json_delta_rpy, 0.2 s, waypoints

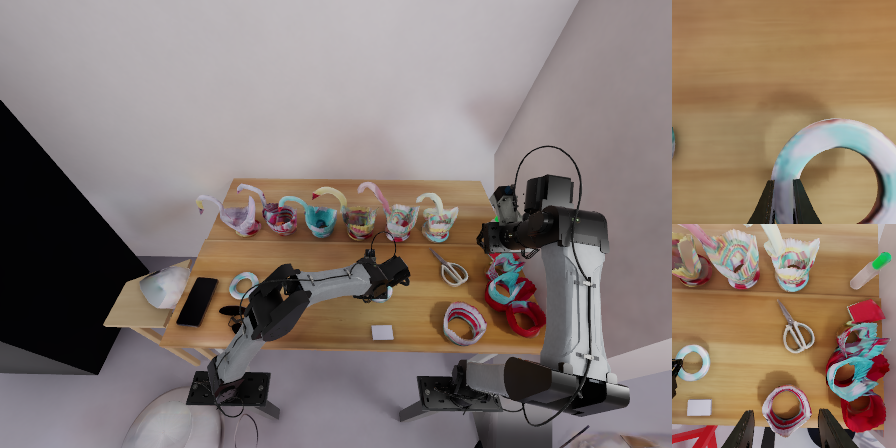R 282 -348 332, 51 1 -86, 4 -100 1, 45. L 285 -75 53, 41 -1 -91, -1 -100 1, 13. Camera -120 24 881, 63 1 -78, 2 -100 1

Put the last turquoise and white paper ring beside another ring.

{"right": {"position": {"x": -0.1, "y": 0.0, "z": 0.9}, "rotation": {"roll": -0.1, "pitch": -0.2, "yaw": -0.4}, "grip": 0.50}, "left": {"position": {"x": 3.2, "y": 101.0, "z": 6.1}, "rotation": {"roll": 0.5, "pitch": 0.0, "yaw": 0.2}, "grip": 0.12}}
